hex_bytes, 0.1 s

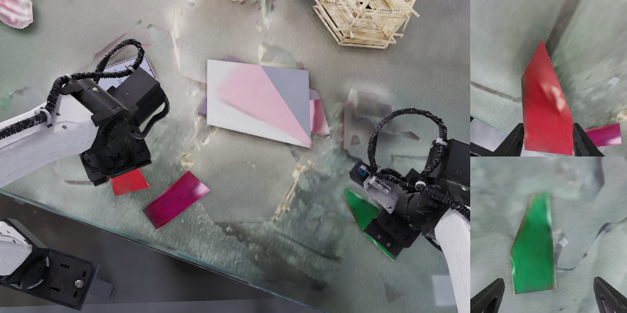R 358 804 170, 5 98 18, 63 -17 76, 90. L -123 811 243, 0 100 0, 90 0 43, 51. Camera 862, 9 94 31, 100 -10 0

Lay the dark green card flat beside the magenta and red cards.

8008008008008008000A37FB8128038047FB7D7927
